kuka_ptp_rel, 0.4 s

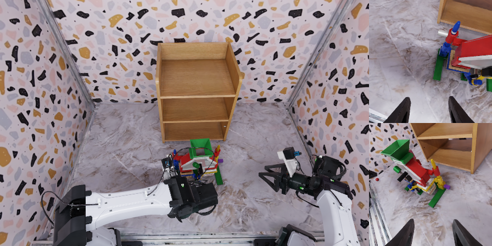R joints -24 52 37 -47 -65 -40, 220 -244 189, 55 73 -41, 65 -68 -34, 49. L joints -74 85 68 -70 -42 -94, 182 97 177, 67 19 -72, 33 -94 5, 48. Camera -127 69 883, 64 -3 -77, -2 -100 2

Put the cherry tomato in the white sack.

R: GRIP(49.9)
L: PTP_REL {A1 17.92, A2 -3.15, A3 -3.24, A4 -0.59, A5 9.57, A6 21.68}
L: GRIP(47.8)
